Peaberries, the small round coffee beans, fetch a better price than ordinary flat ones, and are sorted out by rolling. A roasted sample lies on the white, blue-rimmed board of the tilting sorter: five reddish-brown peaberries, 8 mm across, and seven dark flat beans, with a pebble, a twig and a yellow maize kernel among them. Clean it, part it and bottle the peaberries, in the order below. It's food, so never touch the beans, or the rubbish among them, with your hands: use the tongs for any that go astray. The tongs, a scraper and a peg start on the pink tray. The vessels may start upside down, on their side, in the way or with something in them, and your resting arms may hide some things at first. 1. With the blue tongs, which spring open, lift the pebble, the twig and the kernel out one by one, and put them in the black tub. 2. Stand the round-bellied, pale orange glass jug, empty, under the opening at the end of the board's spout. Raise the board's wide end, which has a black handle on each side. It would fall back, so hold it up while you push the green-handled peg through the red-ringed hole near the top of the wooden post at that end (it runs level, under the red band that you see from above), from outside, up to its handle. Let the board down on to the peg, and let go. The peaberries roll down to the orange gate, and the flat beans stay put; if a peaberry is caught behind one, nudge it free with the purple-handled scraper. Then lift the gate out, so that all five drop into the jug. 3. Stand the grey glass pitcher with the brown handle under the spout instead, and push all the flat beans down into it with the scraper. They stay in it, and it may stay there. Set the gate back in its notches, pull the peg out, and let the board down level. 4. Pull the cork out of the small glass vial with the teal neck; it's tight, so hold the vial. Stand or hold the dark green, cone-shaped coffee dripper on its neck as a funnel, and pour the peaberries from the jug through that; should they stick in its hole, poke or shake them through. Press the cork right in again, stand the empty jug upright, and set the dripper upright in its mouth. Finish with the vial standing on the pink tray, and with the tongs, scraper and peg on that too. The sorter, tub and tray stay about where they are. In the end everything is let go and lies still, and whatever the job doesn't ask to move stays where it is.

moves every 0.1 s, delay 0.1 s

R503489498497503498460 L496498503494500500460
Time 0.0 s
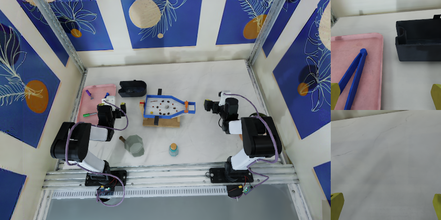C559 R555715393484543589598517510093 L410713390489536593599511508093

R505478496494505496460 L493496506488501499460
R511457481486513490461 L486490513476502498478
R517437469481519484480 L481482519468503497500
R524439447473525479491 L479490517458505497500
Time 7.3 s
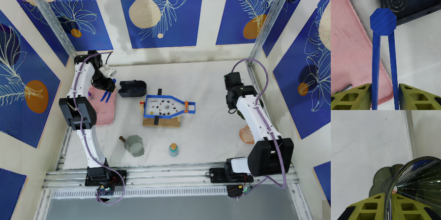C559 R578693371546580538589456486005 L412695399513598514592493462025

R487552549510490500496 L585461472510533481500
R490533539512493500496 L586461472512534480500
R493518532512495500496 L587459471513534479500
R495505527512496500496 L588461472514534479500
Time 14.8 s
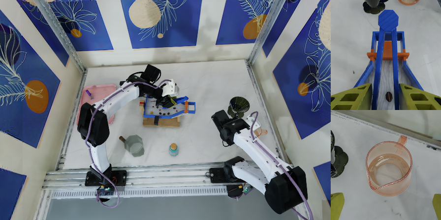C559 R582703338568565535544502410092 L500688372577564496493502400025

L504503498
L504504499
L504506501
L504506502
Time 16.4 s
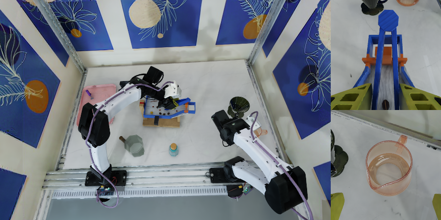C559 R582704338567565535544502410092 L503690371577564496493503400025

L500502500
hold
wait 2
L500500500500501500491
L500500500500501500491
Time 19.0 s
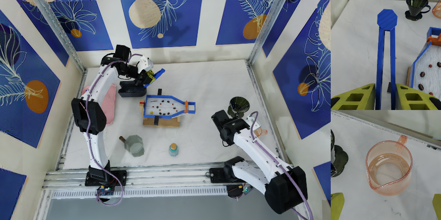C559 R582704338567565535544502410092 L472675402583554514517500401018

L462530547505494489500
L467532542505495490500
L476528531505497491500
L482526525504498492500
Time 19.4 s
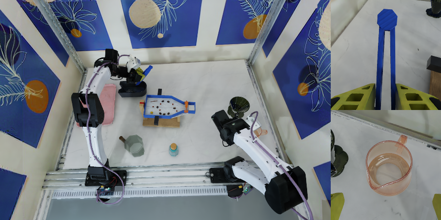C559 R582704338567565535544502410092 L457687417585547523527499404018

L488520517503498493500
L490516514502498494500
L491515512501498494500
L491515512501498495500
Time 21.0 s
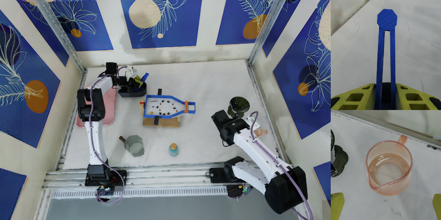C559 R582704338567565535544502410092 L450712426587540528530501405018

L498505499
L498504498
L498505497
L498505497
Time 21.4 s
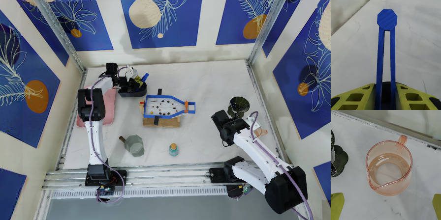C559 R582704338567565535544502410092 L450712427587540528530502405018

L498504498
L499502499
hold
hold
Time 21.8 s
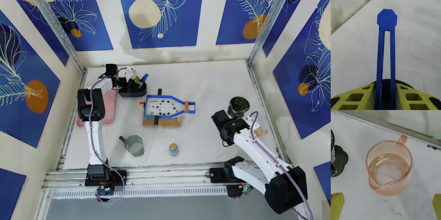C559 R582704338567565535544502410092 L450713426588538528530501405018

hold
hold
hold
L501501500499500500504
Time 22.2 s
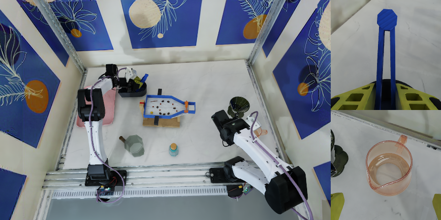C559 R582704338567565535544502410092 L450713426588538528530500405018

hold
hold
hold
hold
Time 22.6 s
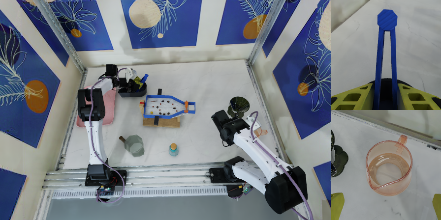C559 R582704338567565535544502410092 L450714426588538528531500405021

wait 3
L500487500
L500475500
L504448501
L508423503501501501500
L521407495502504501500
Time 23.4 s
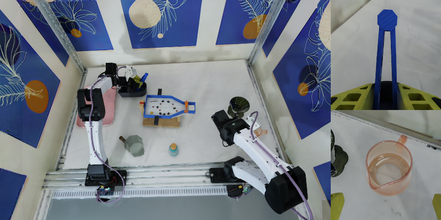C559 R582704338567565535544502410092 L450709427588539528531498405022

L533403484502507502500
L544416457499512503500
L548426438498515504500
L544439421497516505500
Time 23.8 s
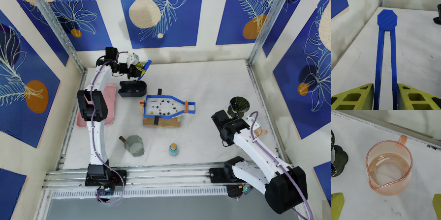C559 R582704338567565535544502410092 L460686426590538522523500403022

L538444415500516505500
L532453409502516505500
L528464405502516505500
L523482404502516505500
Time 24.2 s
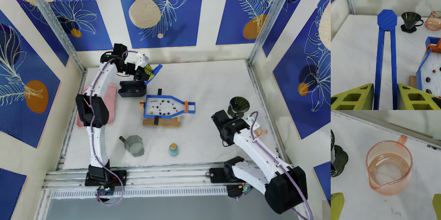C559 R582704338567565535544502410092 L474672402591541504506498400022

L519494405503515505500
L508513414504512504500
L500525425506509503500
L496527455508505502500
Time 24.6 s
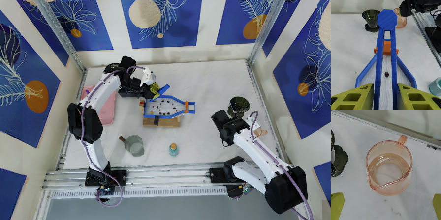C559 R582704338567565535544502410092 L481675372589544487490491401022

L497524481511502501500
L500509498513501499500
L500499501512501499500
L500489501512501499500
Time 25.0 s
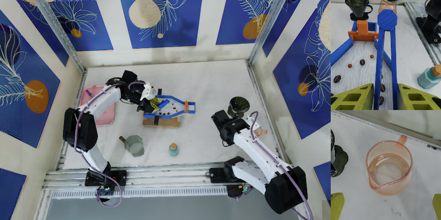C559 R582704338567565535544502410092 L480685363588546484487490401022

L500488499510501499500
L499488497509501500500
L499488497509501500500
L499490496507501500500
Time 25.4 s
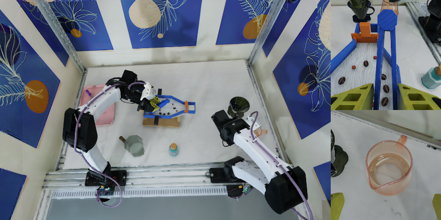C559 R582704338567565535544502410092 L480684364588545486487494401022

L499494497505500500500
hold
L500504500
L500503501
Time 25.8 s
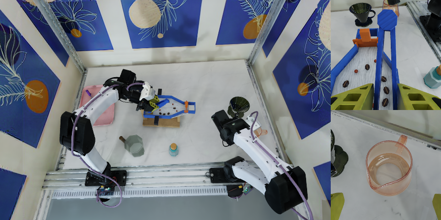C559 R582704338567565535544502410092 L480682363588546488487500401022

hold
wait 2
L501506500498501499500
L501511499498502497500
L501514500498502497500
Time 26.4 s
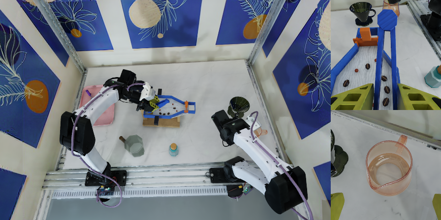C559 R582704338567565535544502410092 L480683363588546489487501401022

L501514500498502497500
L502511501499501496500
L502511502498501496500
L502508502498501497500
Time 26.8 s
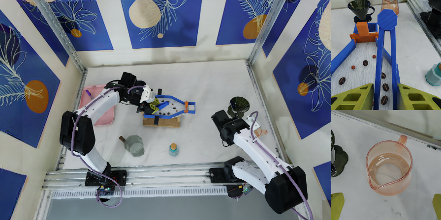C559 R582704338567565535544502410093 L480686363588546488486501401022

L502503502498501497500
L502502502497501497500
L501502501497501497500
L501503501496501497500
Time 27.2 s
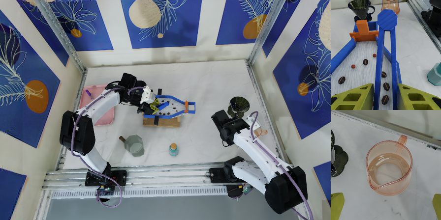C559 R582704338567565535544502410093 L480687363588546489486503401022

L501503501496501498500
L501503501497501498500
hold
hold
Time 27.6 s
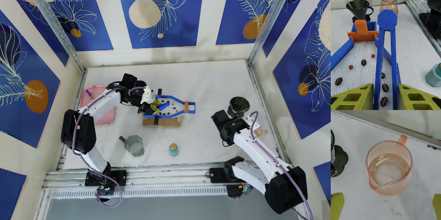C559 R582704338567565535544502410093 L480688363589544487485500401022

hold
hold
hold
hold
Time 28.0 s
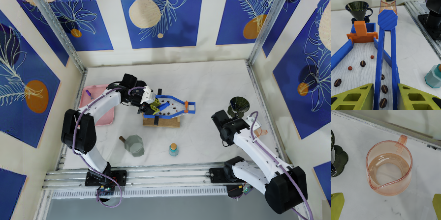C559 R582704338567565535544502410093 L480688362589543486485500401022

hold
L500499500500500500491
L500499501500500500491
L500499501500500500494
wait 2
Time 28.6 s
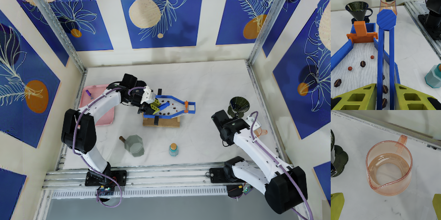C559 R582703338567565535544502410093 L481688363589543486484500401015

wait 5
L499490499
L499480500
L497458502500499501500
L494442504
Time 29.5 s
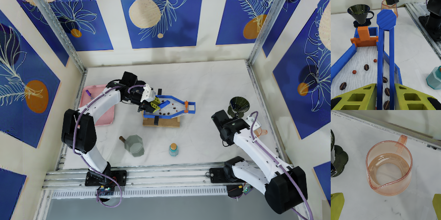C559 R582703338567565535544502410093 L481684364589543487484502401015

L483438518498494502500
L472447530495491504500
L461475544491488506500
L456496552489487506500
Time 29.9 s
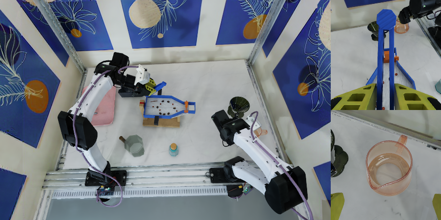C559 R582703338567565535544502410093 L476660375591542496491510401015

L455517554488486507500
L455526555490486506500
L458534555493486506500
L459539556495487506500
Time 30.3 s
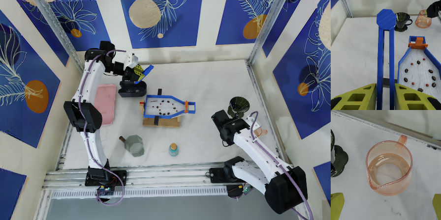C559 R582703338567565535544502410093 L461662397589544508507504400015

L462547556496487507500
L463553556496487506500
L469556548496488506500
L473554545499489505500
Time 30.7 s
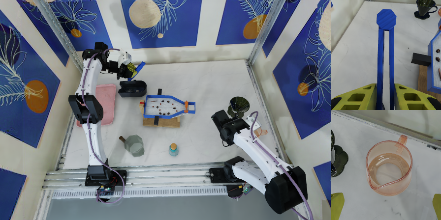C559 R582703338567565535544502410093 L449676414586548517519499402015

L481546535501492505500
L486541527502494504500
L491538519500495503500
L492538515499496503500
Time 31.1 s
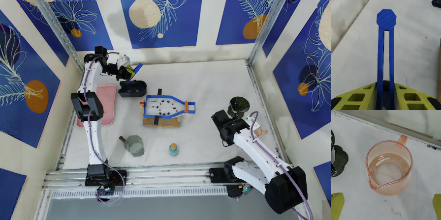C559 R582703338567565535544502410093 L443688423584550523526501403015

L493536513499496503500
L493535511499496503500
L494535509499496503500
L494534509499496502500
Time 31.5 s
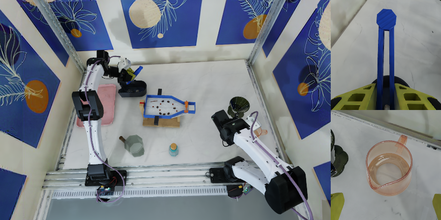C559 R582703338567565535544502410093 L442695425583550524527501404015

L495533508499497502500
L495532507500497502500
L495534506499497502500
L496536504498497502500
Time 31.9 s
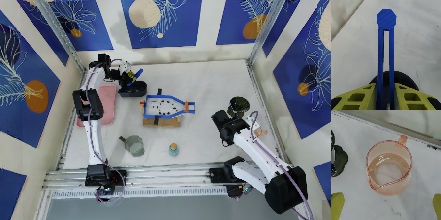C559 R582703338567565535544502410093 L442702426583550524528501404015

L496534505499497502500
L496534504499498503500
L496533504499498503500
L496533503499498503500
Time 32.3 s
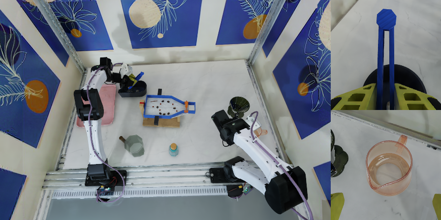C559 R582703338567565535544502410093 L442708426583550525528501404015

L496527502499498502500
L496522502499498502500
L497517502499498503500
L497515501498498502500
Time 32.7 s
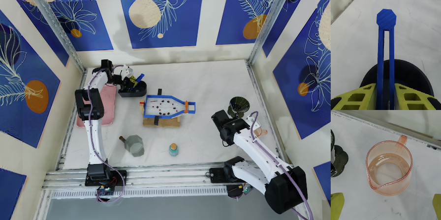C559 R582703338567565535544502410093 L442712426583550525528502404015

L497516501498498502500
L497514500498498502500
L497511500498498502500
L498505501
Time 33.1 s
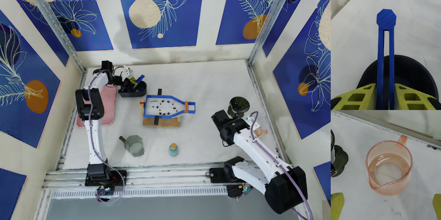C559 R582703338567565535544502410093 L441715426582551525529501404015

hold
hold
hold
hold
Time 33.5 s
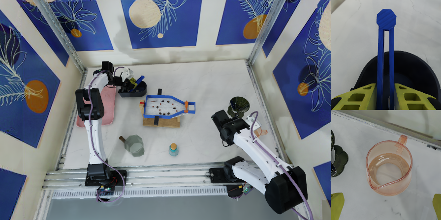C559 R582703338567565535544502410093 L441716427581552526530500405015

hold
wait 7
L500499500500500500504
hold
hold
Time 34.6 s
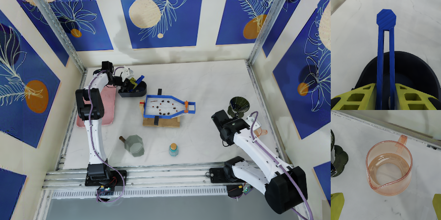C559 R582703338567565535544502410093 L441716427581552526530501405018

hold
hold
hold
hold
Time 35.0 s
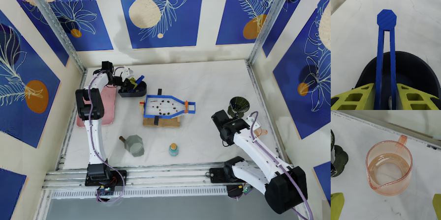C559 R582703338567565535544502410093 L441716427581552526530501405019

hold
L500489500
L500479500
L501457497
L503442493
L511430482498501499500
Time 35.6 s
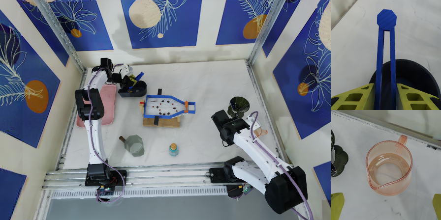C559 R582703338567565535544502410093 L441709429581552527530503405019

L519422472498502498500
L531423457497503498500
L542419449499505497500
L553424441501506496500
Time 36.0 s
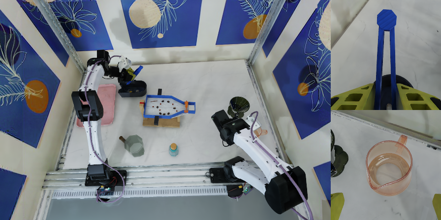C559 R582703338567565535544502410093 L444692425582551526530502405019

L556436437499506496500
L555453436499506496500
L554461442501505496500
L554474442502504496500
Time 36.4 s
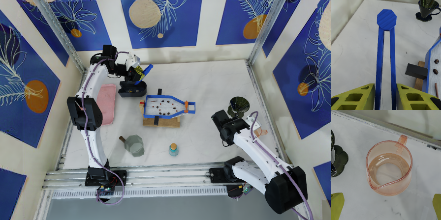C559 R582703338567565535544502410093 L462675405585549518522498402019

L555481444505504495500
L546502455506502496500
L536519469508501496500
L519523489508499496500
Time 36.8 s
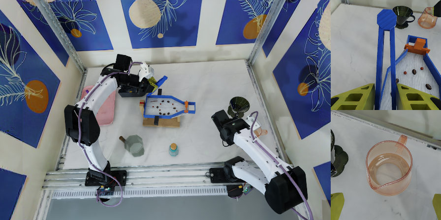C559 R582703338567565535544502410093 L479676386587548510515493401019

L509519500509498497500
L504500506511498497500
L504491505511498497500
L502488503509499497500
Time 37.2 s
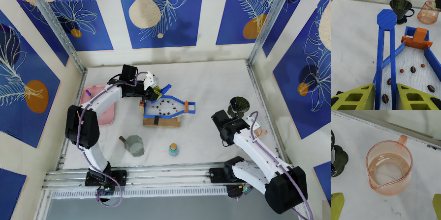C559 R582703338567565535544502410093 L482685384588547511515494401019

L501490500507499498500
L500490499506499499500
L501491497505499499500
L500491498505499499500
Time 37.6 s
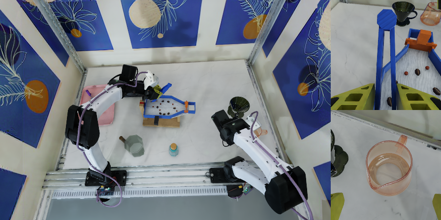C559 R582703338567565535544502410093 L483685385588546513516497401019

L500490498504500499500
L501492499503500499500
L501496499
hold
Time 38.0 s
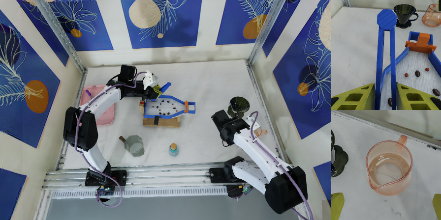C559 R582703338567565535544502410093 L482682385588544515517500401019

L501502499
L501502498
L501501498
L500501499
hold
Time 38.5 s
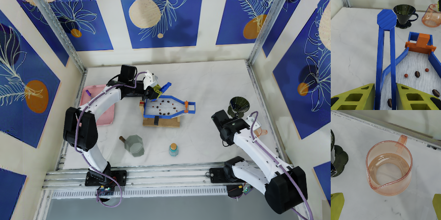C559 R582703338567565535544502410093 L483682385588544515517500401019

hold
L501506500500501499500
L502511501501501498500
L502513501
L502512502
L503509503
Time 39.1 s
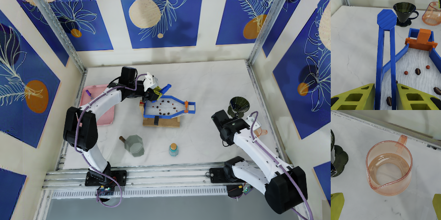C559 R582703338567565535544502410093 L482685384589544515517501401019

L503510502
L502509502
L502508501
L502507501
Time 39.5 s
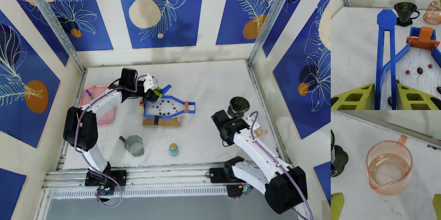C559 R582703338567565535544502410093 L482686385589543516517502401019

L502507501
L502507501
L502507501
L502507500
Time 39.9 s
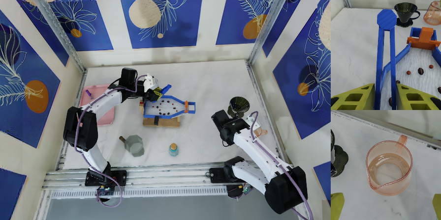C559 R582703338567565535544502410093 L483686385589543517517503402019

L502507500
L502507500498502499500
L501506499
L501503499
